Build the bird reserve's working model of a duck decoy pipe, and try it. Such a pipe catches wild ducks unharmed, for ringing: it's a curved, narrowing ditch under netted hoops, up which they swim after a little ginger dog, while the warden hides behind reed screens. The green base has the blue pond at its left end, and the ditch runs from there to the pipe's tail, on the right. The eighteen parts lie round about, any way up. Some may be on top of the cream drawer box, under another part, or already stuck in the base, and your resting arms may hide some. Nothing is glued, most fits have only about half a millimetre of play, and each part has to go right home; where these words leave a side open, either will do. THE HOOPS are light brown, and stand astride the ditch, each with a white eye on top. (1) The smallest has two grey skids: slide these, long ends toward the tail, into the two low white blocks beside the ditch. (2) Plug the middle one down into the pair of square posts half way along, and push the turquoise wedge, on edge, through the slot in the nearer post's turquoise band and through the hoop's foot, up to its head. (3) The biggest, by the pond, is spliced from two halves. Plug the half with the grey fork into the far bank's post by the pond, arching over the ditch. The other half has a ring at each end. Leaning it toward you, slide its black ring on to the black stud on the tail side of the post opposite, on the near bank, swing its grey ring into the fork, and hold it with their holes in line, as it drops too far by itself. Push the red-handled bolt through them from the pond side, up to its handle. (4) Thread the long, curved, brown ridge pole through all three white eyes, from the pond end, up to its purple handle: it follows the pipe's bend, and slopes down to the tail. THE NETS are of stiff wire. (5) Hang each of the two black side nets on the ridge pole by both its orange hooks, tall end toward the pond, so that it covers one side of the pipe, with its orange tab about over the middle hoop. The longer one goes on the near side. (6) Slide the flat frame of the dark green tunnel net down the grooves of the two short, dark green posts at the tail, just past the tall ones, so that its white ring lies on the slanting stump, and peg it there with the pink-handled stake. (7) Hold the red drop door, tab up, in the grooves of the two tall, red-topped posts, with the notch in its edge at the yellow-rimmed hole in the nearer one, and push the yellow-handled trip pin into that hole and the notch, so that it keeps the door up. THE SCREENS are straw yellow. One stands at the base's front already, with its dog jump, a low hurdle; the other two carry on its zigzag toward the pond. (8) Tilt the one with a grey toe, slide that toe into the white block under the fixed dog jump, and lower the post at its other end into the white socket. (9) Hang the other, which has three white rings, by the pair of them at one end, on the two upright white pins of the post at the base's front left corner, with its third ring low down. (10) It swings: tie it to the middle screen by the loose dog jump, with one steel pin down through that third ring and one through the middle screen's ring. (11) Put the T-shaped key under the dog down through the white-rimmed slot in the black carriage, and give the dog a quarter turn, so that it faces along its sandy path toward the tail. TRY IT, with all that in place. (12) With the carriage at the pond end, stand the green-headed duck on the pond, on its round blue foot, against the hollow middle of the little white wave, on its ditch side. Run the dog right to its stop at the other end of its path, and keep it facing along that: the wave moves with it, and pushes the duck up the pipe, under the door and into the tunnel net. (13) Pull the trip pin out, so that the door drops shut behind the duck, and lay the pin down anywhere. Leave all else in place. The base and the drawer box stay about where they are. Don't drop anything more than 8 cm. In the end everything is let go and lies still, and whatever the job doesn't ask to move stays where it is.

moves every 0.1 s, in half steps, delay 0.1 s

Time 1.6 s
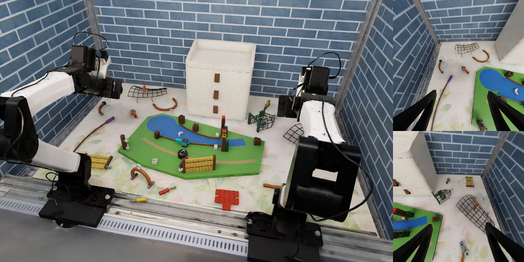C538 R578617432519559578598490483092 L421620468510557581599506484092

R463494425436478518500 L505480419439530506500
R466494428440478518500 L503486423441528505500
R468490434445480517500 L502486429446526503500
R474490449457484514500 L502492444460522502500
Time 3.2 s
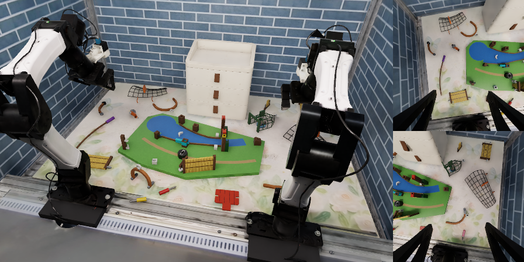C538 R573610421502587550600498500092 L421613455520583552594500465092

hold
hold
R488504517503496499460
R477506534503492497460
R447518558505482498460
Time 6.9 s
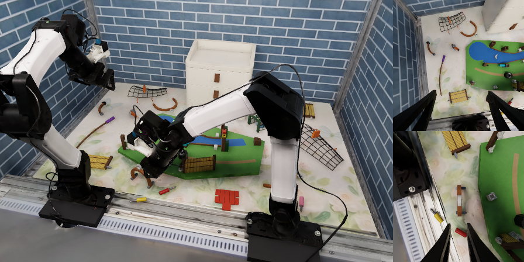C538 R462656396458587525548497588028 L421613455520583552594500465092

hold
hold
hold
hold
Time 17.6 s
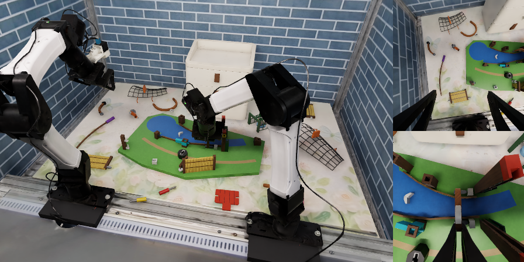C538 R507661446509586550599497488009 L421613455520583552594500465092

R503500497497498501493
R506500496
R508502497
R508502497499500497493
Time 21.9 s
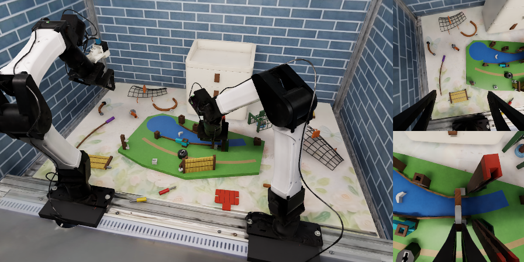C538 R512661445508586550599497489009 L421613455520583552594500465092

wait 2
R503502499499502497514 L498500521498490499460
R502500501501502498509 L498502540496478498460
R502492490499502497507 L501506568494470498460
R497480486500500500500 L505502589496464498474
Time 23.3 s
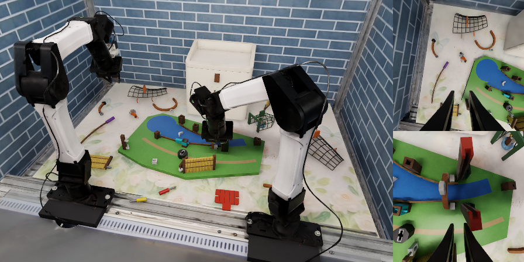C538 R516654435514590542599489490017 L426622483503588547600497500027

R482426507508496506500 L522516566504476502500
R491426507505496504500 L521522562504474502500
R499422506501494503500 L524524560506472502500
R505410509499494502500 L534528573506470502500
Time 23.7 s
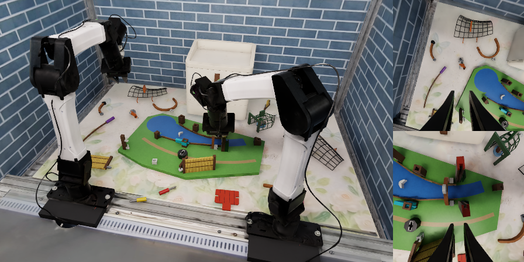C538 R517646434515590541599488491017 L429628493497589546599498511027

R500422509503494503500 L527526558506476502500
R509422508500492504500 L527532553506476502500
R517422507497490503500 L528532551507474503500
R522406514498490506500 L538538564507470503500
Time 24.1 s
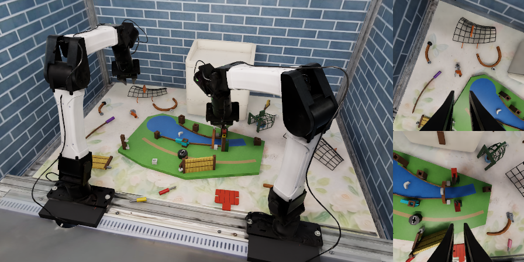C538 R522636435516591538599486492017 L434634501491589545598499521027

R510420513501490507500 L532532553507476503500
R517426507499488506500 L530540546507476503500
R524428504497486507500 L529542543507474503500
R535418509497486507500 L538548553509472504500
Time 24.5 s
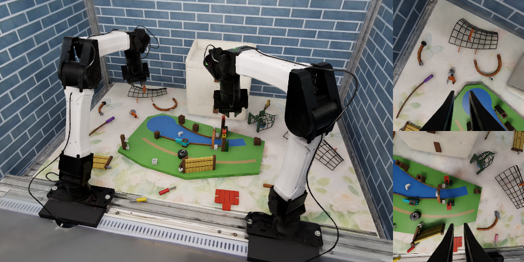C538 R528626436516592536599485495017 L439642508486588545595499531027

R519430511500488509500 L533540545509478504500
R522436505501484507500 L532548538509478504500
R532442503499484508500 L531548535509476504500
R543436506499482508500 L537556545511474505500
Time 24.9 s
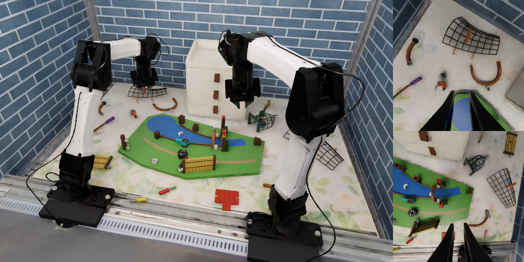C538 R536618437514594532599486498017 L444650514481587546592498540027

R533442510503486508500 L532548536509480504500
R533448505503482508500 L529552528507484505500
R540454502502480510500 L524552526507486505500
R554450502502480510500 L527556533508486506500
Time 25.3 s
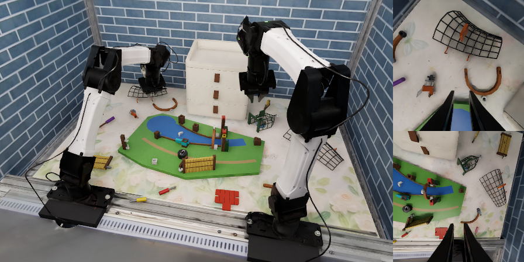C538 R546613436512595529599487501017 L450659518478586546588498547027

R536454507507482509500 L522546525507488505500
R532462507511480509500 L512540514504492506500
R540472509513480510500 L502530510502494505500
R557476509515482511500 L496526514503494508500
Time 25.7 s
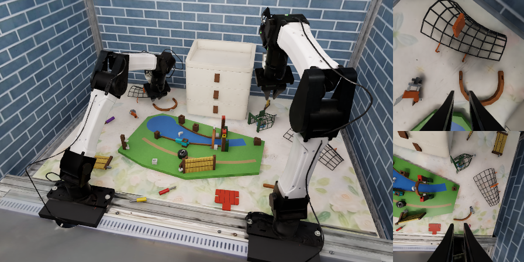C538 R557609435509596528599489504017 L452665521476585547587497550027

R558504503511486509500 L494526508501494507500
R537530501509484508500 L495522507499496506500
R526550500508482508500 L495512502499496506500
R512532514512484507500 L497508503501498507500
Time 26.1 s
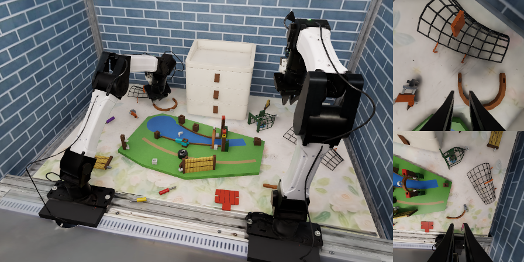C538 R568615429507597524600491505017 L452667522475585547586498550027

R510522511514486508500 L497508503501498507500
R504516511514486508500 L497508503499498506500
R504520502512488507500 L497508503
R501516503510490507500 L496506498
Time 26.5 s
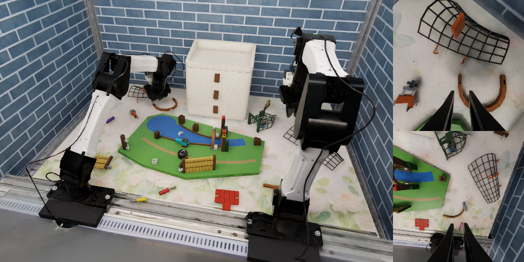C538 R572621426505598522600494507017 L452668523474584548586498551027

R499512508512490507500 L496504494
R498504514512490507500 L497502492
R498498514513492506500 L501502494
R497492516515494506500 L502500496
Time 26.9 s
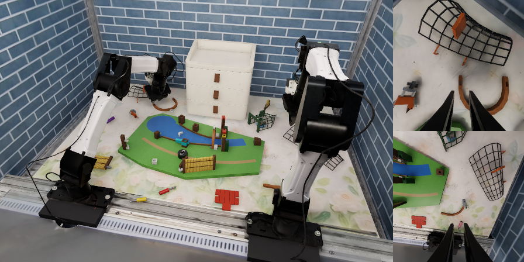C538 R574626422503598519600496509017 L451668523472584547586500551027

R498490514515496506500
R501488513513498506500
R501488513513496506500
R498490514513496506500
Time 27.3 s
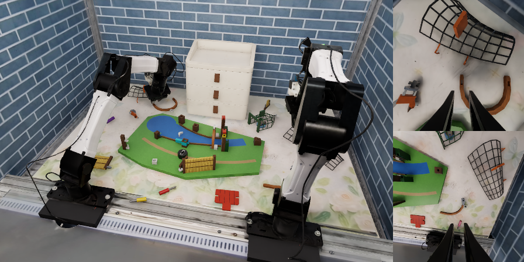C538 R576626420502598520600496508017 L451669522472584546586500551027

R494490515511496505500
R489488519511494505500
R489488521511494505500
R489488521511496505500
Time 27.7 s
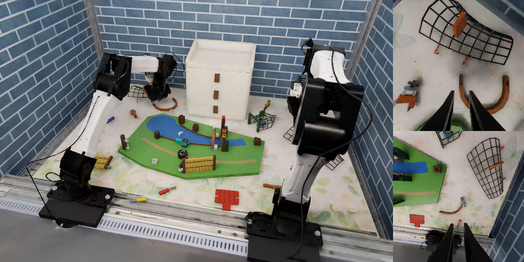C538 R576626419502598520600496508017 L451668522472584546586500551027

R489488521511496505500
R491488520512496503500
R494490519510496502500
R498490514508498501500
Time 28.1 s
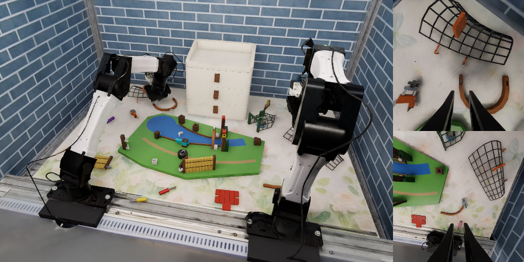C538 R575626421500597522600498509017 L451668522472584546586500551027

R500492511
R501494507
R502494505
R501496503
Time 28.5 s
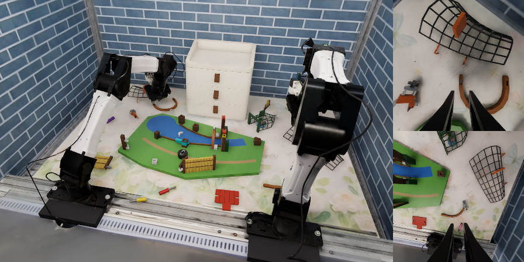C538 R575625422499597524600499509017 L451668522472584546586500551027

R502496501
hold
hold
hold
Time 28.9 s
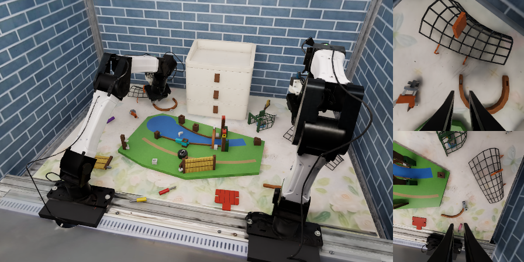C538 R575625422499597525600498509017 L451668522472584546586500551027

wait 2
L499510508503500499500
L496520514
L495528517
L491530516502502501500
L492524514
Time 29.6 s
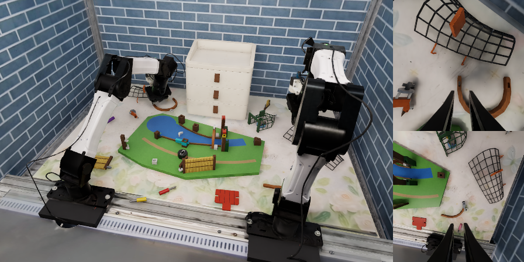C538 R575625422499597525600498509017 L452671523472584547586500551027

L494514513
L492514509
L486518507
L484522506
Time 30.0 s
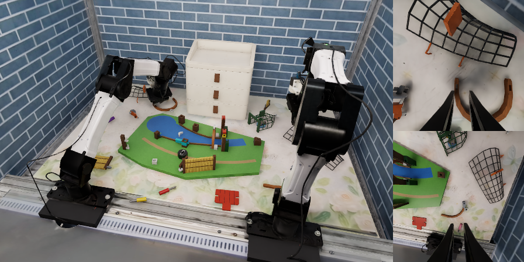C538 R575625422499597525600499509017 L453673525473583548586499550027

L481528505
L482528501495500502500
L484524497495500502500
L486518498
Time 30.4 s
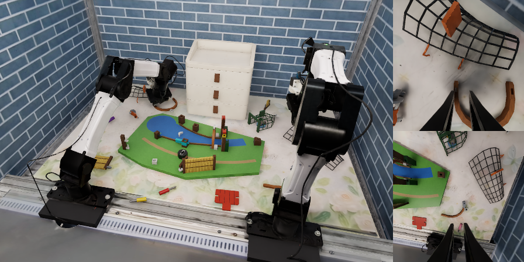C538 R575625422499597525600499509017 L452674526473583549586499550027

L488514497
L488514497
L488514497
L488514497
L488514497
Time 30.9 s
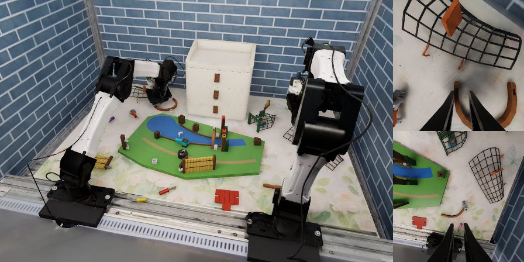C538 R575625422499597525600499509017 L452674526473583549587499550027

L489514495
L492514494
L493512495
hold
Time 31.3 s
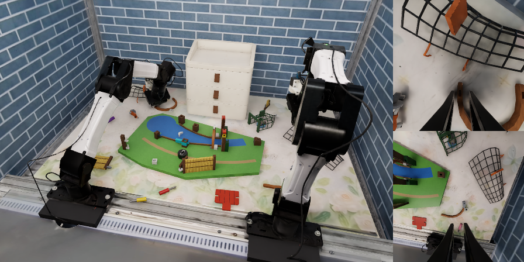C538 R575625422499597525600499509017 L449677526472584547586500551027

L507496499
L507496499
L507496499
L507496499
L507496499
L504496500
L502496501
hold
L502496501
L502496501
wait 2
L499496502
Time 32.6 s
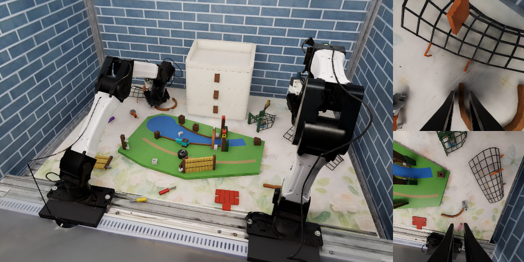C538 R575625422499597525600498509017 L449677525472584547586500551027

L499496502
L501496503
L501496503502500501473
L501496503502500501473
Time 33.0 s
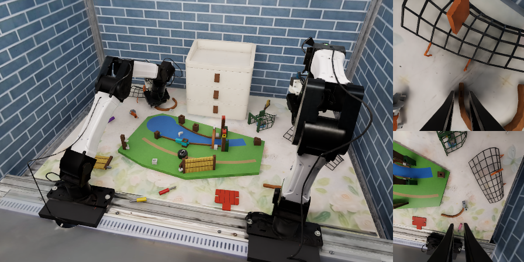C538 R575625422499597525600498509017 L449677525472584547586500551010

L498496504502500501490
L498498504502500501492
L499498502502500501492
L501498503502500501492
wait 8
L496486494497500501492
L492474488494500504492
L493442482490500502492
L494414480488500502492
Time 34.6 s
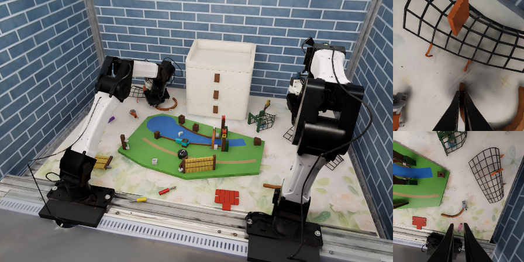C538 R575625422499597525600498509017 L449675525472584546586501551009

L512382468490498487492
L528366451491498474492
L533384403481496468492
L535392369474496465492
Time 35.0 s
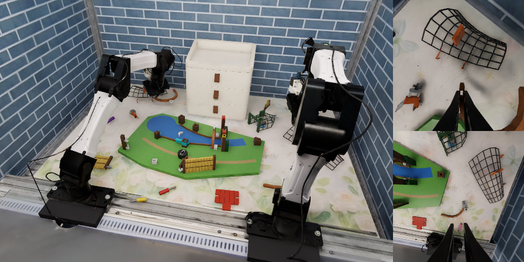C538 R575625422499597525600498509017 L451661523476587543586498552009

R495496515501510498509 L536410352470496468492
R490492533503520499509 L536432348466496472492
R473482562505530498506 L533452353464492473492
R460476587509538500500 L532460355463490475492
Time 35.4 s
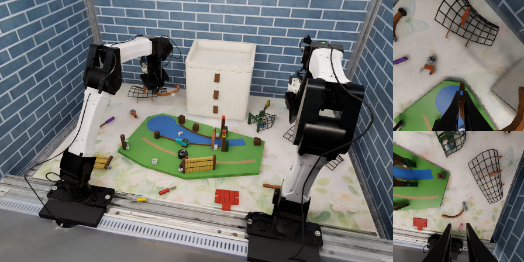C538 R573623425502597526600497505026 L456649504487594533584493553009

R442474604513542501500 L539452349462486468492
R431472609516546503500 L548438344459484463492
R419474607519546506500 L569420347461480450492
R412478602521548507500 L584410351461478444492
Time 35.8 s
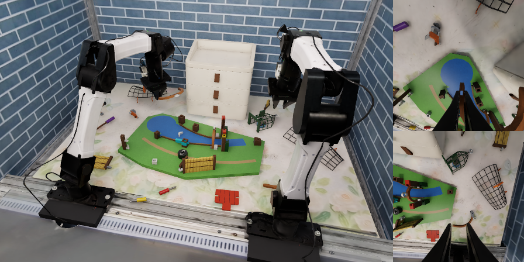C538 R560618441505595531600497493026 L463643486500598517580490559009

R406484592521546511500 L605408363456478431492
R399486587523546512500 L621406372451480422492
R391488579524544515500 L611450426451484427492
R386488573525544517500 L598490475453490432492
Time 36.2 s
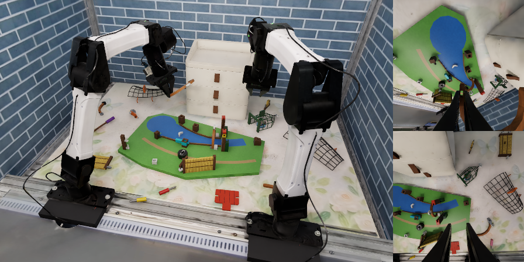C538 R541616454506592539598503478026 L479632471529596503569477568009

R381490564526542520500 L566538513456492446492
R379492559525540522500 L541576535456492457492
R376494549525540524500 L519566526459492469492
R374496544524538526500 L511534505465492474492
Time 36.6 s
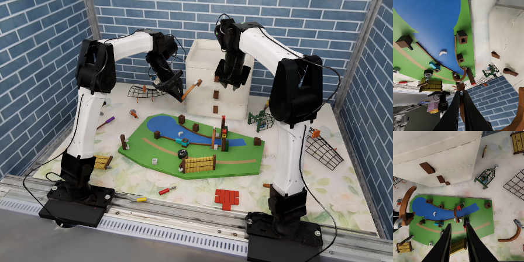C538 R520614461503588548593515467026 L486643476547588487561479576009

R376500535523534527500 L513496484476496479492
R378504530521532527500 L514478478486498483492
R388510528519528526500 L512480477488500488492
R394516528518524523500 L510482478487500490492
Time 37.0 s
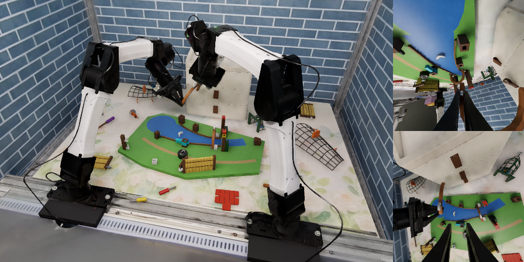C538 R499614463498584555587529460026 L487645477551585484559479578009

R428528530513518516500 L507484479489500491492
R456534531509514510500 L505484478489500491492
R482526527507512505500 L506486481491500492492
R492516523506510502500 L503488484492498494492
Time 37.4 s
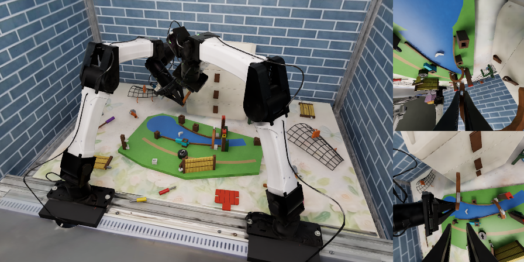C538 R489617464494582558584536458026 L488644476554582482558479579009

R498514519504510500500 L499492487494498498492
R500516515503508499500 L498492490
R500516515503508499500 L498490495
R500516515503508499500 L498486499
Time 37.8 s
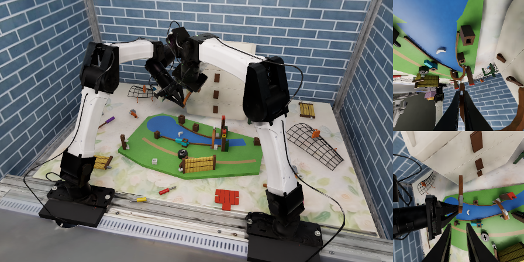C538 R489617465495581558583537457026 L488645474554581479557482580009

R501514513503506499500 L499488502
R500508509 L499494502
R500502504
hold
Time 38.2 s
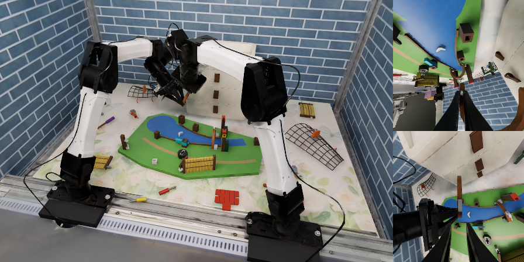C538 R489619467496580560582537456026 L488643474555581480557481580009

hold
R501504498
R501504498
R501504498
R501504498
R501504498
R501504498
R501504498
hold
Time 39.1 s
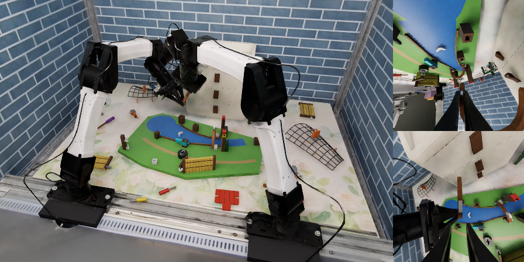C538 R489619467496580560581537455026 L488643474555581480557481580009

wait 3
R500508509
R500514520502502501500
R498516519
R500522520
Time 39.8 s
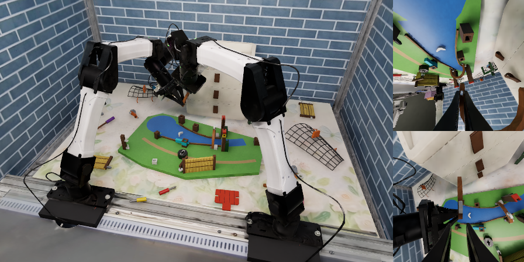C538 R489620468496580560581537455026 L488643474555581480557481580009

R502522520
R502518520
R500512515
R499514513
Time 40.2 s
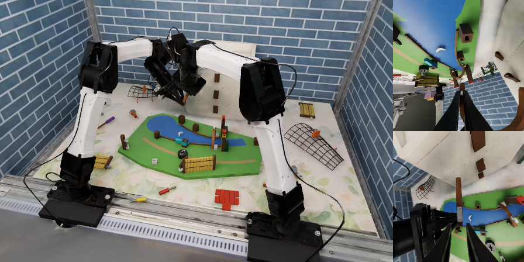C538 R489623470497580560581537454026 L488643475555581481557480580009

R500514511
R502518512501498498500
R503522512
R502516512
